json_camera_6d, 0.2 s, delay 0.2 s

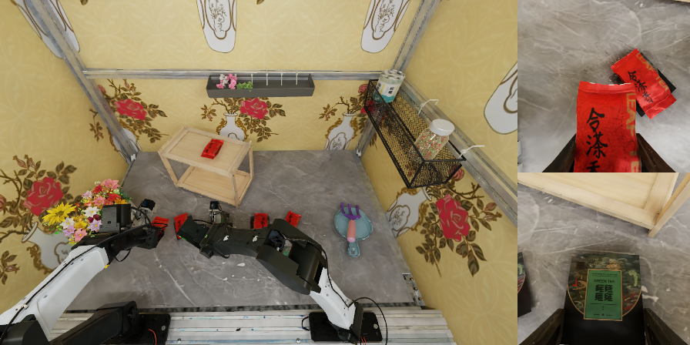R -154 210 817, -6 -3 100, 100 -2 5, 76. L -366 208 759, 10 13 99, 98 16 -12, 51. Camera 799, -1 -64 -77
{"right": {"position": [-0.154, 0.210, 0.817], "rotation": [-0.016, -0.999, -0.029, 0.998, -0.018, 0.055], "gripper": 0.076}, "left": {"position": [-0.366, 0.208, 0.759], "rotation": [0.173, -0.979, 0.111, 0.980, 0.160, -0.118], "gripper": 0.051}}

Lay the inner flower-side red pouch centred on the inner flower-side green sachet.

{"right": {"position": [-0.143, 0.223, 0.831], "rotation": [-0.041, -0.999, -0.022, 0.999, -0.041, 0.000], "gripper": 0.071}, "left": {"position": [-0.362, 0.204, 0.755], "rotation": [0.174, -0.981, 0.085, 0.976, 0.161, -0.146], "gripper": 0.046}}
